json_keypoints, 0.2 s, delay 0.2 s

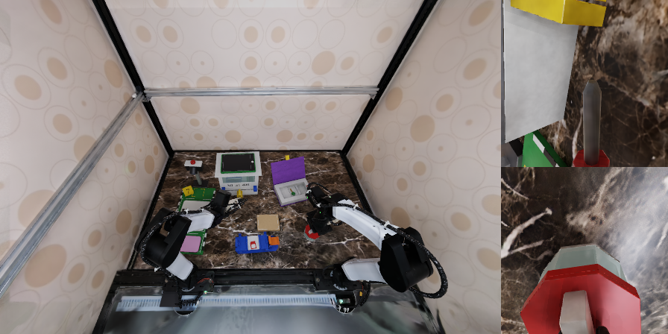R 191 -232 67, 0 0 -100, -95 -32 0, 16. L 344 200 38, 70 4 -72, -69 -22 -68, 16. Camera -130 60 887, 64 -1 -76, -1 -100 0
{"right": {"points": [190.6, -231.8, 186.6, 208.2, -225.8, 66.7, 173.7, -237.4, 66.6]}, "left": {"points": [260.2, 195.7, 123.8, 331.3, 196.3, 25.5, 356.1, 204.2, 49.9]}}

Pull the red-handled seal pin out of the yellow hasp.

{"right": {"points": [190.5, -231.8, 186.6, 208.0, -225.8, 66.7, 173.6, -237.4, 66.6]}, "left": {"points": [241.9, 168.4, 144.5, 283.5, 167.9, 31.0, 307.3, 182.0, 43.7]}}
